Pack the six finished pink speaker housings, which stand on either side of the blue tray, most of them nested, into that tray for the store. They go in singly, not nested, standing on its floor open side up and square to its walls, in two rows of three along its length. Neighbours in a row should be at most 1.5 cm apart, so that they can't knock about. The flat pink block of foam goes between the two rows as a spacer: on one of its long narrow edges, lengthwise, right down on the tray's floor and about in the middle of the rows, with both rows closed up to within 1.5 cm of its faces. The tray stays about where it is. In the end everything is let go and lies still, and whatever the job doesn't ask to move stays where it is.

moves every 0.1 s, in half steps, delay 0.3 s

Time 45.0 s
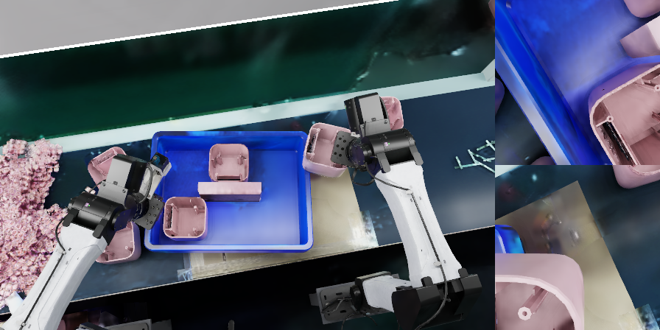C572 R552717330503595532597505478003 L443728305514594530587503450026

R423480521508486500498 L448478519512546493500
R426484519508488502498 L447480522512542495500
R431484523508488502498 L447480524511536496500
R450484521508492502498 L465482516509530496500
R460488519510496502498 L474482514509526496500
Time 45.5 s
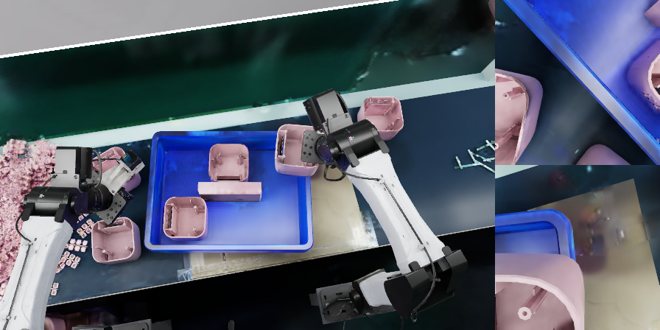C572 R536717332498595531600504492003 L427727309523593529574503433026

R470492515509498504498 L481482512509524496500
R470494515507498504498 L480482514507520496500
R472496514507498504498 L480482514507516496500
R476498513506498501498 L487482513507514496500
R477496511507498504498 L492482508507512496500
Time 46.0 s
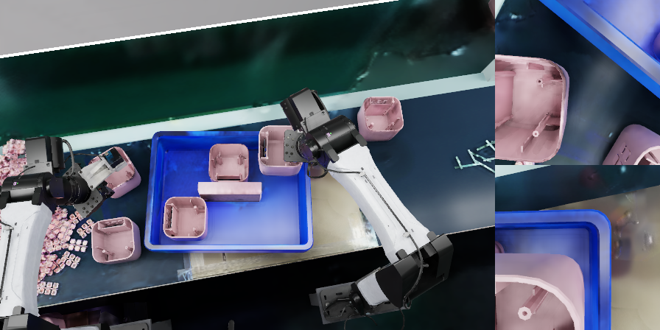C572 R527719333496595530600504499003 L417728312525593527564505424026

R483496510507500504498 L496482509507512496500
R488500509505500503498 L496482509506510493500
R490506506 L493482511506510493500
R493506504 L493482511506510493500
R493502504 L500482508506508493500
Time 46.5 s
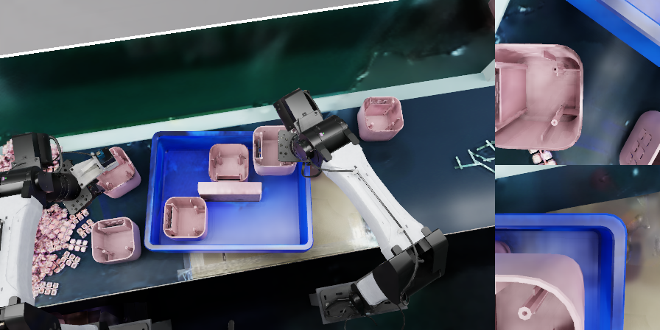C572 R525721334495595530600504501003 L412728313525593527560507420026

R492496506 L508480508506506493500
R490490508505502503498 L511480507506504493500
R490490506505502503498 L511480507506504493500
R492490506 L513482507506504491500
R492490506 L513482507506504491500
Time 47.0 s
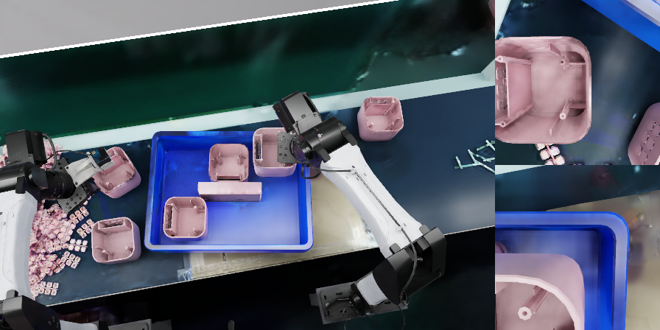C572 R525723334496595530600504501003 L410728314525593526557507418026

R493490504 L511484507506502493500
R495492505 L507488504
R497492503 L504494501
R499492504 L500496500
R500494502
